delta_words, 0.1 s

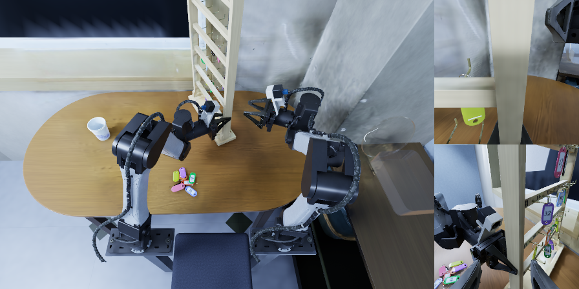R 121 596 542, -94 1 34, 34 6 94, 52. L 53 691 580, 89 0 46, 46 0 -89, 14. Camera 835, 2 83 55, 100 -2 0

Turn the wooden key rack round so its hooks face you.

R left 34 up 6 away 3 tipaway 2 ccw 6 close 1 L left 15 near 33 cw 19 close 14
